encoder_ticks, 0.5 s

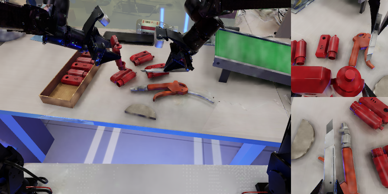R joints 22 106 86 -55 -32 -65, 333 -65 116, -2 57 -82, 100 3 -1, 14. L joints -11 90 61 -17 44 38, 365 100 161, 33 -78 -53, -92 -39 0, 67. Camera -143 -15 491, 69 3 -73, 2 -100 -2
2302,3252,3023,1427,1688,1314,14,1918,3070,2745,1852,2548,2478,67

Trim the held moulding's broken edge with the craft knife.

2170,3020,2605,1571,1677,1229,0,1918,3070,2745,1852,2548,2478,27
